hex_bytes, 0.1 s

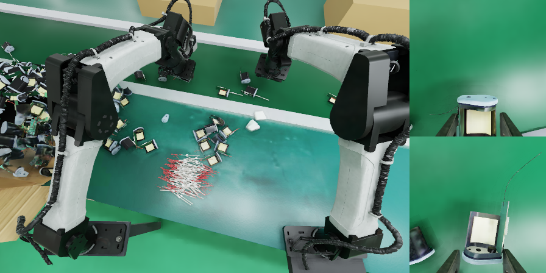R 238 512 483, 21 88 42, 92 -4 -39, 41. L -73 521 493, 21 90 38, 90 -3 -43, 41. Camera 557, -1 91 41, 100 1 0

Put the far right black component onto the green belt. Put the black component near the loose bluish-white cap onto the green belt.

7EC7FD82B8008008009E37F87FF81D8008008009EE
